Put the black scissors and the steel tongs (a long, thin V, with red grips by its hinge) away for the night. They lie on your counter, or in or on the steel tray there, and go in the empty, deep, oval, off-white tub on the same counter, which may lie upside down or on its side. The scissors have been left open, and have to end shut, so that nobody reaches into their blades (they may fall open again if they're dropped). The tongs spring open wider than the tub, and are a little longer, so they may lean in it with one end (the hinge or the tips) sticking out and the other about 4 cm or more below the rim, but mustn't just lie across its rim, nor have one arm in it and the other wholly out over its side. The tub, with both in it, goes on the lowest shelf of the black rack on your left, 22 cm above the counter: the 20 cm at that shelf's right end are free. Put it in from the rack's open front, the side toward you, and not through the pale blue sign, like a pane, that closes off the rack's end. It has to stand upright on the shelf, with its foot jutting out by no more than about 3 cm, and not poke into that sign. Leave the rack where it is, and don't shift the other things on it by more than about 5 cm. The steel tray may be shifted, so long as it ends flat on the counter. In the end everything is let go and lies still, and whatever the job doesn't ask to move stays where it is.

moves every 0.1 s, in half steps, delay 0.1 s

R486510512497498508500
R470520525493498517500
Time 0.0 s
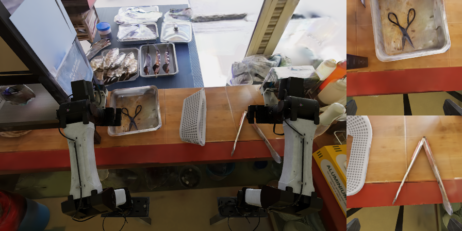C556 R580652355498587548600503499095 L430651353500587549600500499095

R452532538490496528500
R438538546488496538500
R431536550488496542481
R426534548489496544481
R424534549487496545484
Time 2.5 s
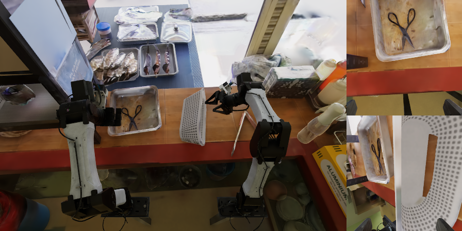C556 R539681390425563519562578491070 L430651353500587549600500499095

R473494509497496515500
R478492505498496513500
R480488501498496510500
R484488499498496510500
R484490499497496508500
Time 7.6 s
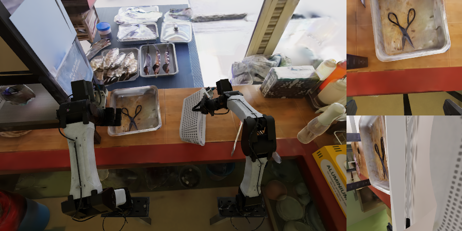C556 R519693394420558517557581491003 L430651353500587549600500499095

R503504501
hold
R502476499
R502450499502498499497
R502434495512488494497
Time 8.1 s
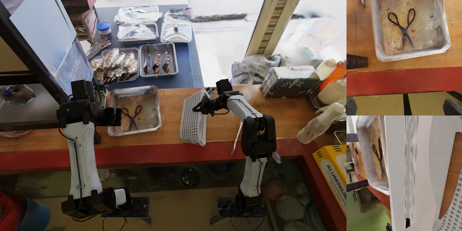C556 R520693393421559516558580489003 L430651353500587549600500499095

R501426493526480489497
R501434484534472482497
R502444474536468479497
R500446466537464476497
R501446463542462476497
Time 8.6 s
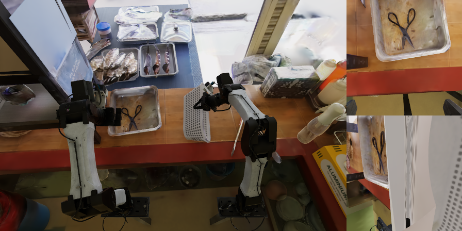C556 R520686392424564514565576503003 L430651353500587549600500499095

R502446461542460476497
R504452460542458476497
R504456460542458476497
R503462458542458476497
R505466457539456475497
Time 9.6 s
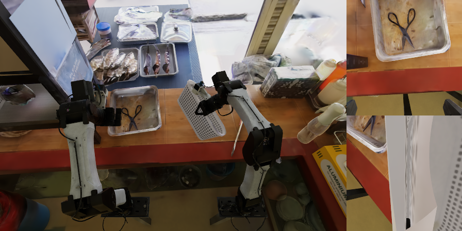C556 R521680378441580508567543561003 L430651353500587549600500499095

R510500454532456474497 L500514513496498500500
R509502457532454474497 L501530529493498499500
R509504457532454474497 L499548546488496499500
R508504460532454474497 L498560557486494498500
R507508462532456474497 L499560564486492498500
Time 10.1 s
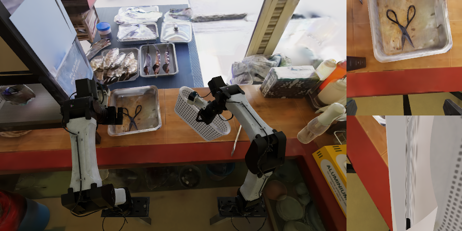C556 R523682369453588507550521584003 L430656357500590544600500499095

R506510465532456474497 L499558564488490499500
R508512471533456476497 L499558564488490499500
R508514476534456475497 L498558562489490501500
R509516477535456477497 L498560562489490501500
R508516480535456477497 L498558562489490501500
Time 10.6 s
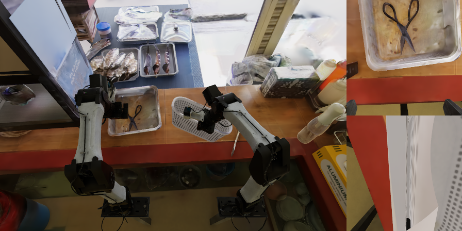C556 R524687360465593508527502596003 L431669369501594534600498503095

R506516486536456479497 L498556562491490500500
R505518488536456479497 L499554564491490500500
R504520491535454480497 L499550564494490501500
R503520494533454481497 L500548565494490501500
R502518499533454481497 L501550563495490503500
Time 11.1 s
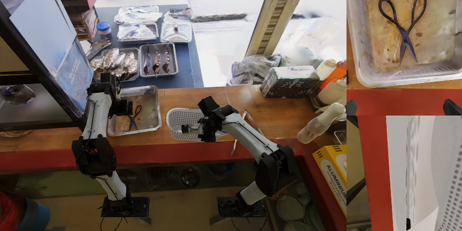C556 R525693354475596513501487599003 L431681378500597525600498507095

R503518501532452483497 L501552563494490501500
R502518504530450484497 L501556558494490501500
R501516506528452485497 L499554559494490501500
R498506510524464490497 L499536541496492502500
R497508511520472494497 L501530536496494502500
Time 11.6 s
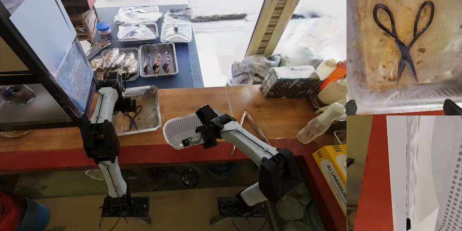C556 R527701351481597518467476592003 L432695390499598519599498512095

R497510511516478496497 L501526531496494502500
R496516509514482497497 L500528534496494502500
R496514509512484498497 L501530527495496503500
R494510510511490499497 L501526520495496503500
R494506510510494502497 L502518517
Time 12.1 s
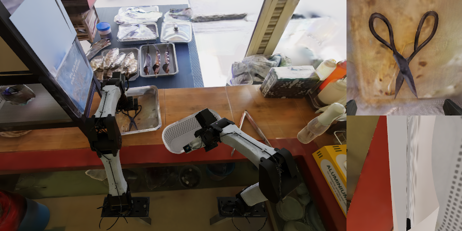C556 R527705351482596520456474586003 L432701396499599516599499514095

R494506510508496503497 L501514515
R495508507507498501497 L500516513496496502500
R495508507505498502497 L498518514
R495508507 L498518514
R497508506 L500516509
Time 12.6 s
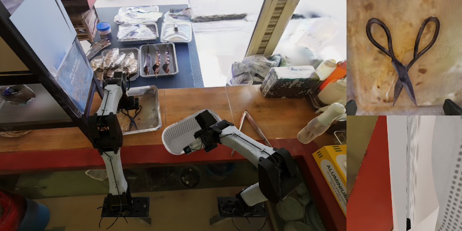C556 R527707351481596522454472584003 L432703399499599516599499515095

R497506506 L501510506
R497502506 L501506506
R497502506 L500504504
R496502505 L500504504
R497502504 L499504503
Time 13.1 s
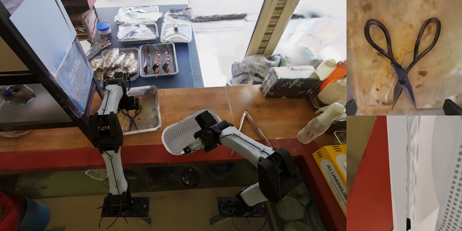C556 R527708351481596523454471584003 L432704399499599515599499516095

R497502504 L499504503
L500504500
hold
hold
hold
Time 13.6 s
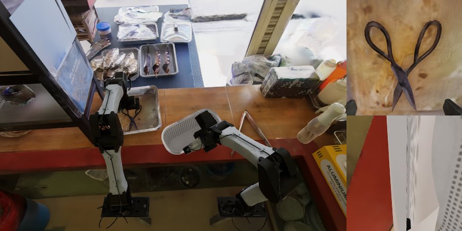C556 R526707352480595524454470583003 L432705400498599515599500516095

hold
hold
hold
hold
hold
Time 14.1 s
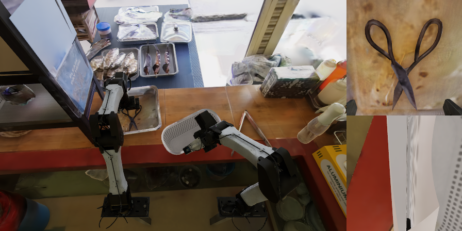C556 R526708352481595524454470583003 L432705400497599515599500516095

hold
R502500499500500500514 L499512503
R500500500500500500514 L500524504
R502498499500500500540 L501550511502500499494
R503496496499500498532 L500574513503500501494
R510472488499500498520 L502580512503500501492
R512454485 L501570515504500500495
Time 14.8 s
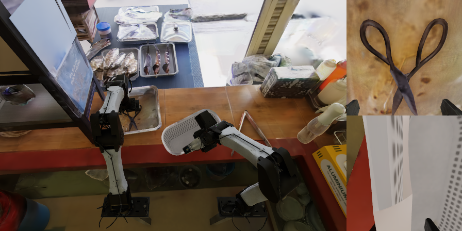C556 R526708353480595524454469583045 L432709400497599514599500516089

R513438482 L500550518507500501500
R512432485 L500536518509500500500
R513444486 L500528513506500499500
R514458484 L500528509
R513466486 L500526504
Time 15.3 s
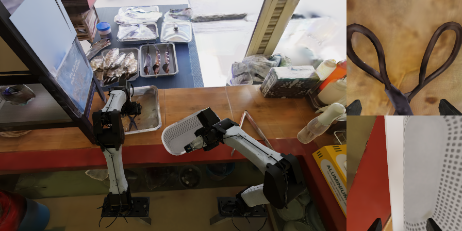C556 R527700351480595525454468583049 L432719402497599516599500516085

R511466487 L501524502
R509464491 L502524499
R510462493 L502524499
R510462493 L501524497
R510466493 L501522497
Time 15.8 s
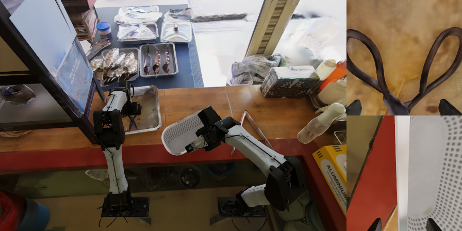C556 R528696349481595524453470583049 L432722404497599517599500516085

R509472495 L501518497
R507478496 L501516497
R506480499 L502514495
R506480499 L502512495
R506480499 L502512495
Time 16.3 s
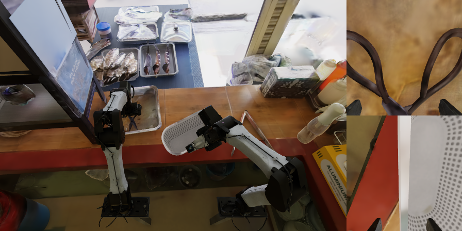C556 R529695348481595523453470583049 L432723404497599517599500516085

R504482498 L503508496
R502490499 L502504499
hold
hold
L500500500502500499493
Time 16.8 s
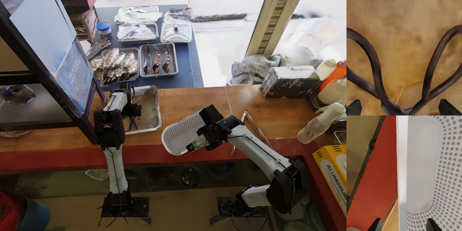C556 R529692348481595524453469583049 L432724403497599516599500516085

L500500500502500499493
L500500500502500499486
L501500497500500500486
L502500495499500498486
L501500493497500499486
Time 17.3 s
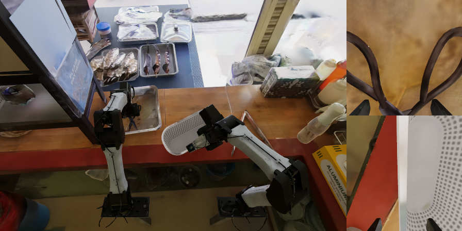C556 R529692348481595524453469583049 L432724404497598518599500516067

L501500493497500499486
L503500492497500499486
L501500493497500499486
L502500495497500499486
L502500495497500499486
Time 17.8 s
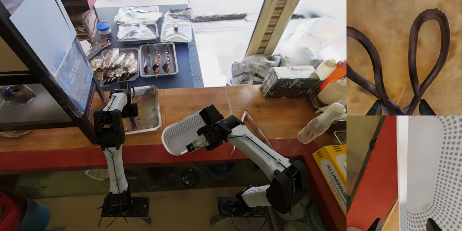C556 R529692348481595524453469583049 L432724404497598518599500516039

L501500497499500498486
L501500497500500500486
L501500497500500500493
L502500499500500500493
L502500499500500500493
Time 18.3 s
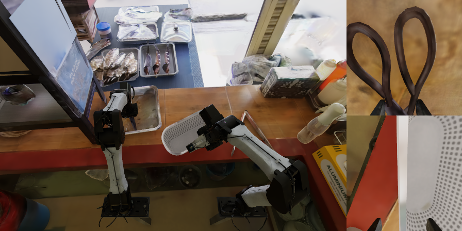C556 R529692348481595524453469583049 L432724404497598518599500516035

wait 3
R513494507493508499500 L501480497
R525488514488516499500 L501460497
R537484519482524500500 L501430497
R540486513479528502500 L500402500
R539490505475528504500 L498382510
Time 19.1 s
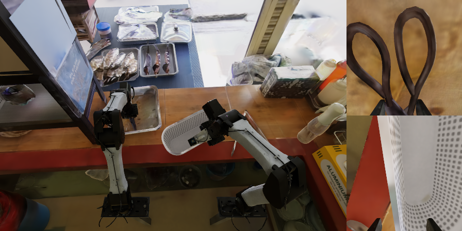C556 R533690353483596524460472587049 L433723401498599513599500516035

R546492505472532503500 L505374518513512502490
R552490509469538505500 L511376512513524502490
R557492513469542505500 L532388501511538503490
R557496513467546506500 L552398495511548503490
R556502511469546505540 L569410489511550503490
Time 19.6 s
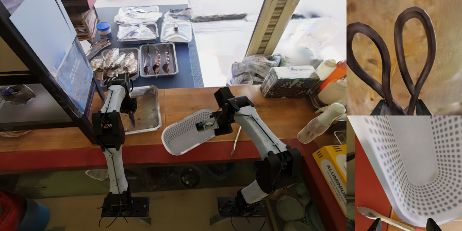C556 R545686360486598515483482597049 L435709400500599512600499508035

R556504511470548507540 L576414490513550502490
R556508511471548506526 L577416491514546502490
R555510514472550508506 L575420492514542502490
R553512515474550507500 L574422491514540502490
R551516516477550508500 L574424491514538502490
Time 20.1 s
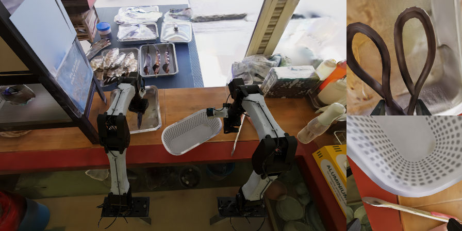C556 R558687368488599507514495599093 L451702395503600509598499480035

R549516515479552507500 L573424489515536499490
R547518516480552506500 L575424488515536499490
R543518518482554505500 L575424488517536498490
R543520518483554507500 L577426487517536498490
R542522516485554506500 L578428486516536496490
